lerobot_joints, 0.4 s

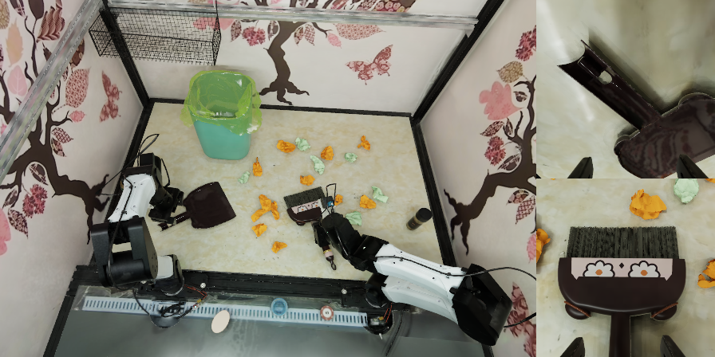R joints 51 54 16 -8 21 21, 209 -143 67, 69 28 -67, 37 -93 0, 55. L joints 14 76 48 -61 10 -66, 207 326 76, 5 -15 -99, 98 -17 7, 60. Camera -177 28 983, 51 1 -86, 5 -100 2
{"right_j1.pos": 50.9, "right_j2.pos": 54.1, "right_j3.pos": 16.2, "right_j4.pos": -7.8, "right_j5.pos": 21.2, "right_j6.pos": 20.8, "right_grip.pos": 60, "left_j1.pos": 13.7, "left_j2.pos": 76.4, "left_j3.pos": 48.1, "left_j4.pos": -60.6, "left_j5.pos": 9.8, "left_j6.pos": -66.5, "left_grip.pos": 64}

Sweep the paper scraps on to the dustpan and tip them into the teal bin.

{"right_j1.pos": 50.9, "right_j2.pos": 54.1, "right_j3.pos": 16.2, "right_j4.pos": -7.8, "right_j5.pos": 21.2, "right_j6.pos": 20.8, "right_grip.pos": 60, "left_j1.pos": 24.8, "left_j2.pos": 75.9, "left_j3.pos": 45.3, "left_j4.pos": -58.6, "left_j5.pos": 24.7, "left_j6.pos": 0.9, "left_grip.pos": 64}
